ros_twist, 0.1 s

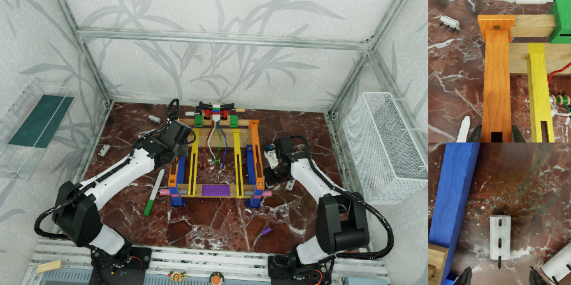R 308 -232 72, 24 9 -97, 33 -95 -1, 49. L 366 146 193, 68 5 -73, 6 -100 -1, 25. Camera -155 -23 967, 57 3 -82, 6 -100 0

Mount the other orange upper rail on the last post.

right_twist: {linear: {x: 0.000, y: 0.000, z: 0.000}, angular: {x: 0.00, y: 0.00, z: 0.00}}
right_gripper: {position: 0.050}
left_twist: {linear: {x: 0.001, y: -0.002, z: -0.011}, angular: {x: 0.02, y: -0.08, z: 0.01}}
left_gripper: {position: 0.000}
